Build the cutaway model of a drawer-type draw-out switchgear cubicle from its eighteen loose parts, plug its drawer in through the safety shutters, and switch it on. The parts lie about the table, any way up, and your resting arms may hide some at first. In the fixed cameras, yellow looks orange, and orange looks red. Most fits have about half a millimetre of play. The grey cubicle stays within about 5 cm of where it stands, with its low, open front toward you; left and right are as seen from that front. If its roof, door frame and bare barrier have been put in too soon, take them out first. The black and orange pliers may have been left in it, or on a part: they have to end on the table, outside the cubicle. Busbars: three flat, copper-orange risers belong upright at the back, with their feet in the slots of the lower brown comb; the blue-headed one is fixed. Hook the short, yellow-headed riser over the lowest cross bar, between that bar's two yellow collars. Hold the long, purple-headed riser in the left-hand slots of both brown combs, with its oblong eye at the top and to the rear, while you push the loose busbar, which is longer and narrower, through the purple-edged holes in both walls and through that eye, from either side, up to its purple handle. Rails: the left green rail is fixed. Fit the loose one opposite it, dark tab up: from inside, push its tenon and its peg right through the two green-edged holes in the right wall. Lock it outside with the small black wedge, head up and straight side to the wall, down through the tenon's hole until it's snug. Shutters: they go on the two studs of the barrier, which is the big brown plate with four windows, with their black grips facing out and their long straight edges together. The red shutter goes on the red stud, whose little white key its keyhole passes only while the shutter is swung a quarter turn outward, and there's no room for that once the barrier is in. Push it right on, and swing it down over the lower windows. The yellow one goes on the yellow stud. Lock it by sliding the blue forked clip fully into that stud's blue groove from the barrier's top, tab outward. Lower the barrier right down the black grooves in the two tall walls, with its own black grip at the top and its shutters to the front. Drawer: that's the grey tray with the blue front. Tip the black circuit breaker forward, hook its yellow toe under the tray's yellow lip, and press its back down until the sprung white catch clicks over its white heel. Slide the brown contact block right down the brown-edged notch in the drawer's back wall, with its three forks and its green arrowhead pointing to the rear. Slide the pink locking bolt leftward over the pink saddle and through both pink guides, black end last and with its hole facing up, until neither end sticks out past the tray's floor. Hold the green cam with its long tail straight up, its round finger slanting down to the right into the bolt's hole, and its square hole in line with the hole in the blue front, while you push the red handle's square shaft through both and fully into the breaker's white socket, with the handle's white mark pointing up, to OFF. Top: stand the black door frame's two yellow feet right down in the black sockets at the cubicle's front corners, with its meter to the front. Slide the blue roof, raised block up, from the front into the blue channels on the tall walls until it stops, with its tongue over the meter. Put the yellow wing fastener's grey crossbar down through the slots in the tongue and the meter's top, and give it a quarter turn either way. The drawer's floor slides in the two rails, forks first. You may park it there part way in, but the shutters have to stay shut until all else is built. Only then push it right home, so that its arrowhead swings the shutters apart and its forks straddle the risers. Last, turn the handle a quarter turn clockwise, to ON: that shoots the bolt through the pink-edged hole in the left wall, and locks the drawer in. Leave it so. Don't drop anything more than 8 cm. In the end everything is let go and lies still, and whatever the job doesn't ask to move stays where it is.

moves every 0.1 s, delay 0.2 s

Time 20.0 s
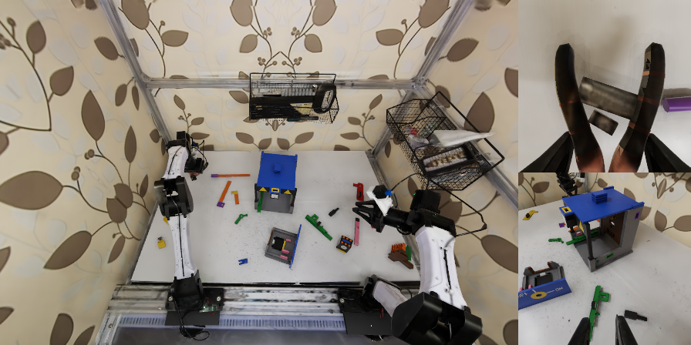C552 R581664341433545559566500575020 L414709417493596529600507501064

L476496527514476504490
L478493525514478504490
L480490524514480504490
L480487525515481504490
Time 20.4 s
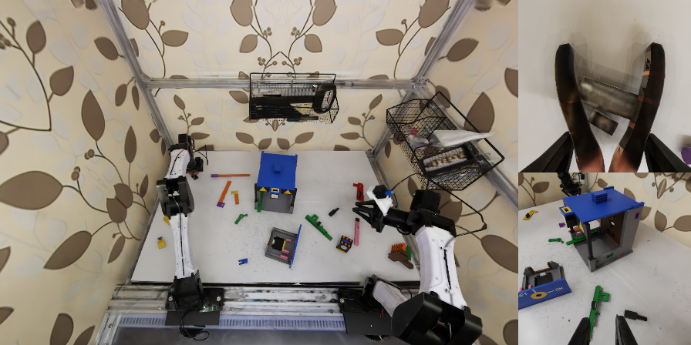C552 R581664341433545559566500575020 L410715421486594531597506524064

L481485524515484505490
L482485523514486505490
L483486521513486505490
L484489519512487505490
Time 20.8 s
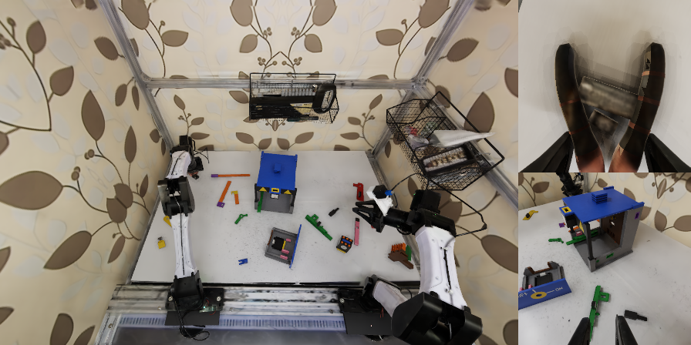C552 R581664341433545559566500575020 L408717424482592535593504537064

L484489518512487505490
L485486517512489505490
L486484516511491505490
L487483514509493505490
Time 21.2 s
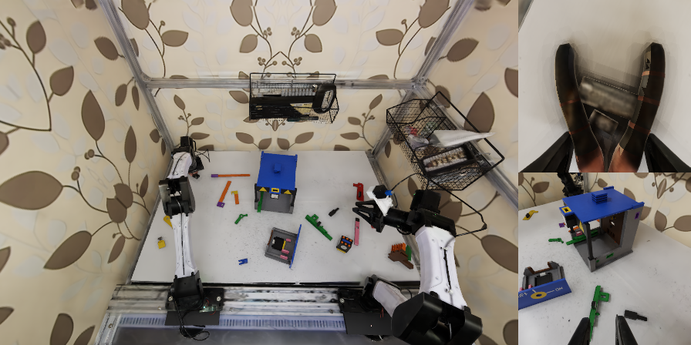C552 R581664341433545559566500575020 L407719426479591536589503546064

L487482513508495505490
L488482512508496505490
L488481512508496505490
L489482512507496505490
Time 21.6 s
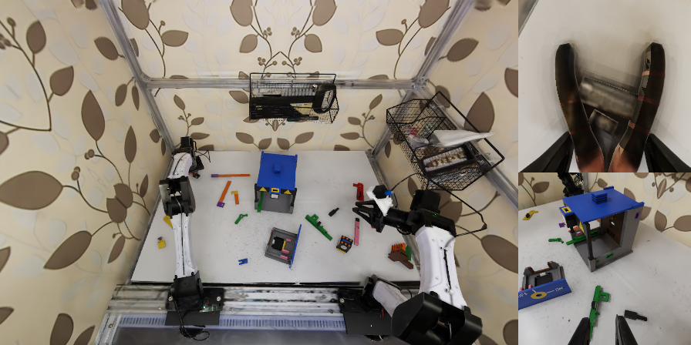C552 R581664341433545559566500575020 L407719426478590537588502548064

L491484509506497504490
L493486507505498503490
L496490505503500502490
L498492502
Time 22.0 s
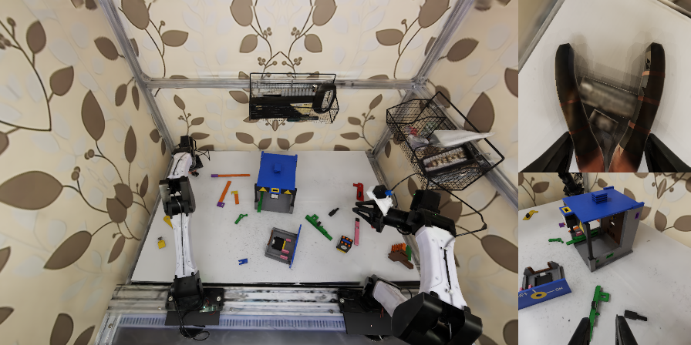C552 R581664341433545559566500575020 L404717428473587540586503551064

L500493501
L500494501
L500494501
L500495500
L501496500
